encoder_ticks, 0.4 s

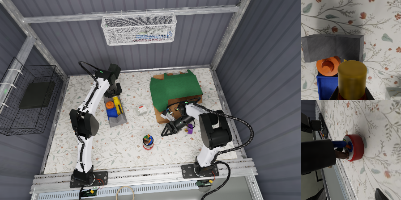R joints 10 103 55 -65 -57 -33, 198 -128 75, -35 79 -50, 31 -41 -86, 61. L joints -20 132 132 -82 -6 -35, 456 161 128, 17 6 -98, 27 -96 -2, 28. Camera -87 -37 962, 51 -2 -86, -7 -100 -1
2162,3219,2675,1313,1401,1672,61,1821,3551,3552,1119,1975,1654,28

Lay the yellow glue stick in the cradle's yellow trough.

2162,3219,2675,1313,1401,1672,60,1812,3501,3461,1174,1974,1642,25
